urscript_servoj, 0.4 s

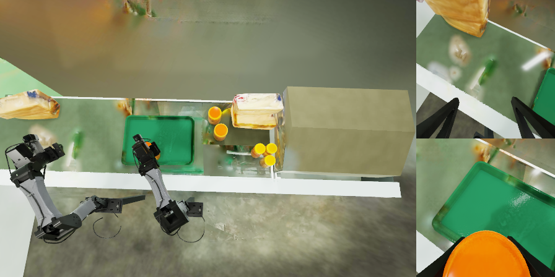R joints 33 85 59 -28 1 -1, 319 -15 122, 49 32 -81, 55 -83 1, 71. L joints 35 73 77 -60 4 4, 265 408 240, 49 28 -83, 50 -87 0, 92. Camera 138 -340 1262, 22 0 -98, 5 -100 1
servoj([0.5841, 1.4812, 1.0252, -0.4842, 0.0138, -0.0122]) # right
rq_move(58) # right
servoj([0.6139, 1.2695, 1.3440, -1.0436, 0.0639, 0.0755]) # left
rq_move(0) # left

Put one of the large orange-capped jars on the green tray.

servoj([0.5856, 1.5330, 0.9471, -0.2074, 0.0042, -0.0187]) # right
rq_move(131) # right
rq_move(1) # left
